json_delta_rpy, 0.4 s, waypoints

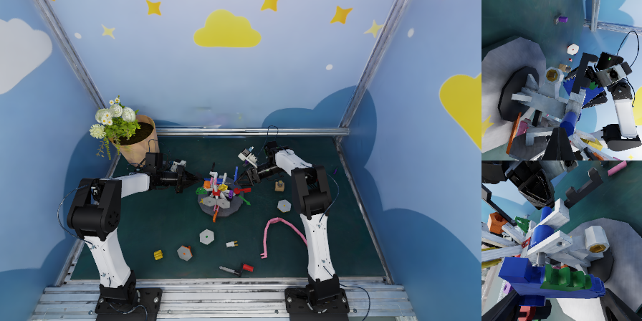R 412 -50 109, -18 91 -37, 71 -13 -69, 73. L 412 117 116, 22 -91 -35, 27 -29 92, 0. Camera -122 -54 889, 63 0 -77, 0 -100 0

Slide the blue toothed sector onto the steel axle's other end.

{"right": {"position": {"x": -1.2, "y": 1.3, "z": -6.4}, "rotation": {"roll": 0.9, "pitch": 0.5, "yaw": 0.5}, "grip": 0.34}, "left": {"position": {"x": 0.0, "y": 0.0, "z": 0.3}}}
